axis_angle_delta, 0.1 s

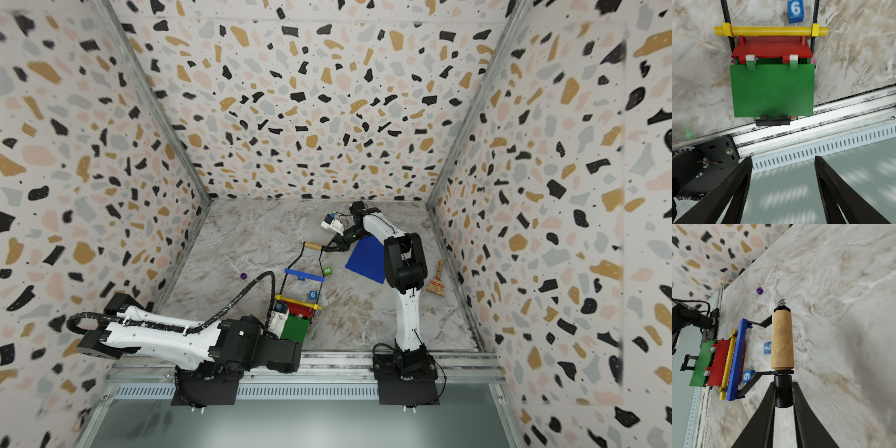R 386 -49 106, -15 79 -59, 84 -21 -50, 18. L 26 84 142, 28 -12 -95, -24 -97 5, 63. Camera -133 -52 872, 64 -3 -76, 0 -100 4

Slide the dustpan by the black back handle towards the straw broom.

right position: 0.0 0.0 0.0; rotation: -0.20 0.85 -0.48 0.1; gripper: 0.0
left position: 0.9 0.9 -0.2; rotation: 0.53 -0.81 0.26 3.8; gripper: 6.4
